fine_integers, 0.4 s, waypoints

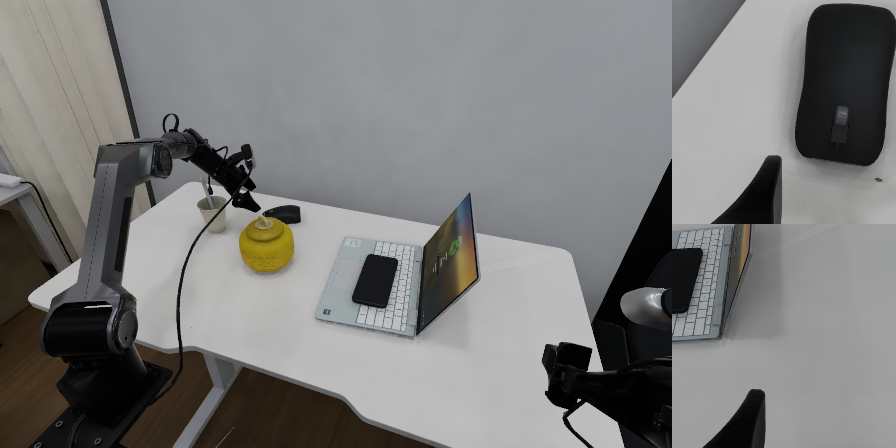R 96 -289 294, 79 12 -60, 7 -99 -10, 100. L 558 398 99, 42 -41 -81, -81 -58 -13, 91. Camera -189 -102 620, 77 27 -58, 33 -95 0
9558,-28853,29429,-27037,-344,-13427,9980,55767,39839,9876,24966,-13478,8904,9102

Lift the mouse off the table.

9559,-28866,29438,-27040,-346,-13435,9980,56067,39579,10264,24784,-13467,9103,9223
